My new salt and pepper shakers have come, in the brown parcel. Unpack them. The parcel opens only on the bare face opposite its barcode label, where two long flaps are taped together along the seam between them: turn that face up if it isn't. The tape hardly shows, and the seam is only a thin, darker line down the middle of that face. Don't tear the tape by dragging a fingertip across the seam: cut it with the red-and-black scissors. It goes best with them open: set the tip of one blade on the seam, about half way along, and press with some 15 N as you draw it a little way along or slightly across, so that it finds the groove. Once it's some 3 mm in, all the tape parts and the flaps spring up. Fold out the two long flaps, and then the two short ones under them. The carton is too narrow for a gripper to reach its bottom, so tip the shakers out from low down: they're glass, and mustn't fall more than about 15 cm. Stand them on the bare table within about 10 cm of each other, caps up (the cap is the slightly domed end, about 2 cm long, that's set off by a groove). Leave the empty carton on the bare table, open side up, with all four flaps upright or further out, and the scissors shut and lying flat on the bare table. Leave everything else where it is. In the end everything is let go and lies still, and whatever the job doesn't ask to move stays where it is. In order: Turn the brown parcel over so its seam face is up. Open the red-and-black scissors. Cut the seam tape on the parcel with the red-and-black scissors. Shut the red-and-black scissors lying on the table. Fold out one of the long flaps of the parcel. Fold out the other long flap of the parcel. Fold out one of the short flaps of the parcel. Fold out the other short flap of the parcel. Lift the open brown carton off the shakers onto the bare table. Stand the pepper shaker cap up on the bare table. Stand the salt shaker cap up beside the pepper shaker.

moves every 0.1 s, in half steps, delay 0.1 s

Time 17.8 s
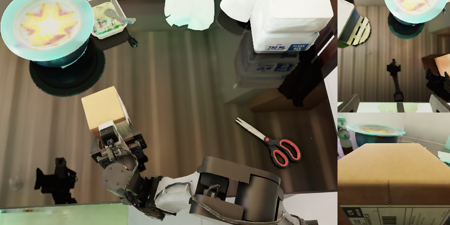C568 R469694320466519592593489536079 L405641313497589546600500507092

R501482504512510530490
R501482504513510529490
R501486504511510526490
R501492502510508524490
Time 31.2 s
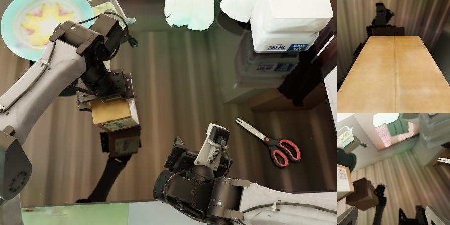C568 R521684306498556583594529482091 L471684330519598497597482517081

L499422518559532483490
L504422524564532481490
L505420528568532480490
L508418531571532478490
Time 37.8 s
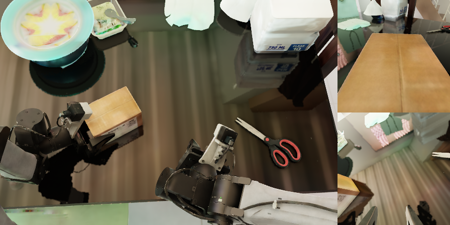C568 R525687307504561579588536468038 L463703327584527548551495414092

R554516492478538535500 L456482448501506502500
R553516490478538535500 L455482446501508502500
R553518490476538533500 L455496439495506505500
R553520490474538532500 L456508434486506506500
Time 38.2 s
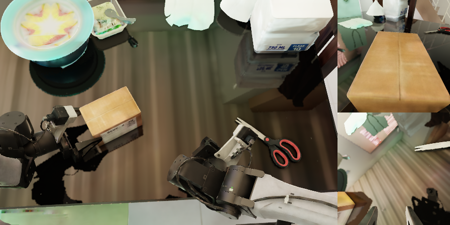C568 R533688308509569572573545448038 L454699322583527549552495415092

R551522489474538532500 L462510437481506517500
R549522487474536534500 L469508441476506525500
R548522484476536535500 L480496453478508533500
R546520484476534535500 L484490467479508538500
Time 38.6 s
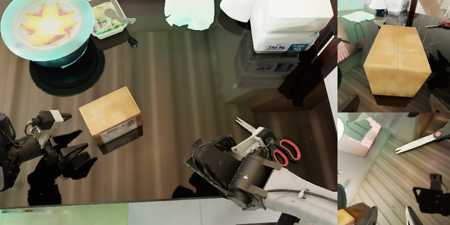C568 R542691309512577563553549430038 L447696318580536548553495416092

R542520485476534535500 L484496468474506542500
R539520486476534535500 L484502467471504546500
R537520486475534537500 L484506462468504547500
R536518483475532537500 L487506457468506547500
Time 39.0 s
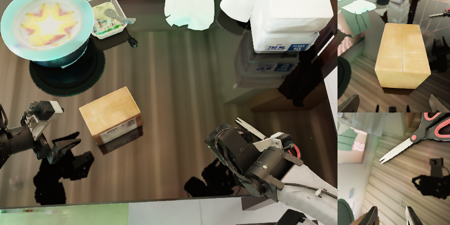C568 R551694309512584553530548417038 L444691319571554545554498416092

R536518483475532537500 L488506461474506540500
R532518484475530537500 L491504464481506532500
R531518486477530537500 L495508467488506521500
R529516485478530540500 L497506472494506515500
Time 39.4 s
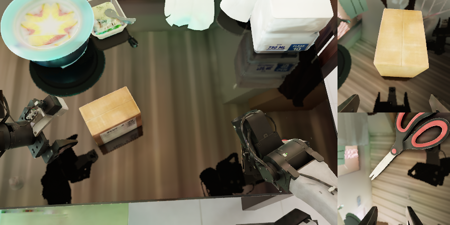C568 R560696310510590542505542409038 L443691317563567538554497416092

R527514487479530538500 L500502479499506512500
R527512487481530538500 L502496484501508511500
R526512489481528538500 L504496485502508509500
R527514491481528536500 L504494487502508507500
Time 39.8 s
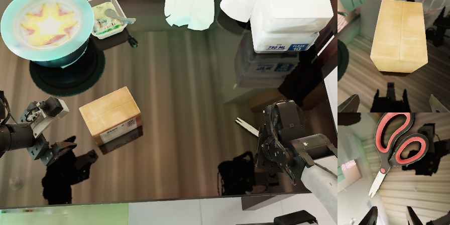C568 R569698310504594533478533408038 L442692315562570537554496416092

R525514492480528536500 L503494490503506505500
R523510498481526536500 L502496494503504505500
R522504502485526537500
R518496509490524535500
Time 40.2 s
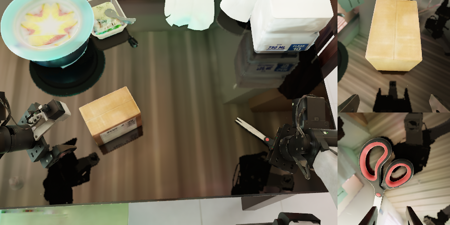C568 R577703308497598522455518413038 L443691314561571536552499415092

R507490510494516529500
R502490509495512526500
R500490508495512524500
R500490506495512524500
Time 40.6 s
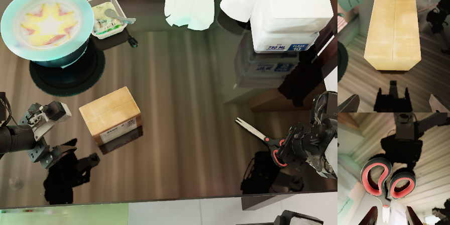C568 R582704309491598518444510418038 L443691314560571536552499414092

R500490506496510522500
R498488506498508520500
R496488505499506518500
R498488506499506518500
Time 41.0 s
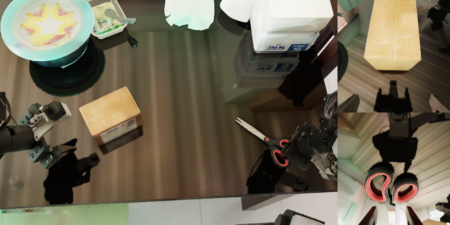C568 R585705309487598516438504422038 L443691314560571536552499414092

R496488507498506516500
R492486506500504515500
R486484504501500513500
R486484504501500511500
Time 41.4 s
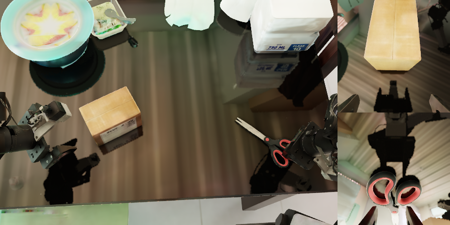C568 R586706310485598515436502424038 L443691314560571536552499414092

R486484504501500511500
R486486504503500511500
R489488503502500509500
R490494499500500506500
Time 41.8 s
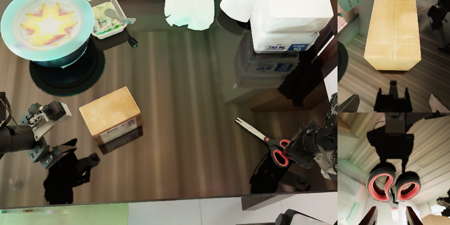C568 R585704310482597516435500424038 L443691314560571536552499414092

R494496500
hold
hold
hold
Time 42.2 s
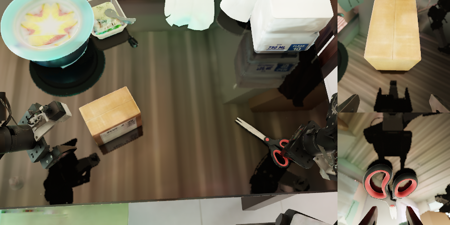C568 R584704310480597515436499424038 L443691314560571536552499414092

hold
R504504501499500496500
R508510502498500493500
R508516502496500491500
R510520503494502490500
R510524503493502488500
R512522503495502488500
